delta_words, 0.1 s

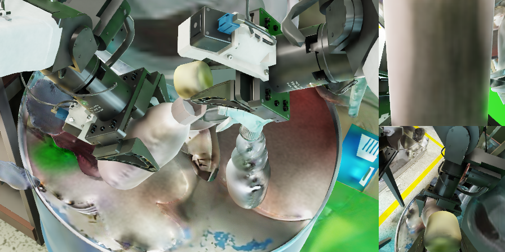R 58 457 388, -76 61 21, 0 -33 94, 37. L 19 615 412, 69 71 -14, 27 -7 96, 75. Camera 784, 8 81 58, 100 -10 0

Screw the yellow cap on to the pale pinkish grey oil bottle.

R right 20 up 7 away 11 tipaway 9 ccw 6 tipright 10 close 37 L left 8 up 2 away 8 tipaway 2 ccw 2 tipleft 7 close 40
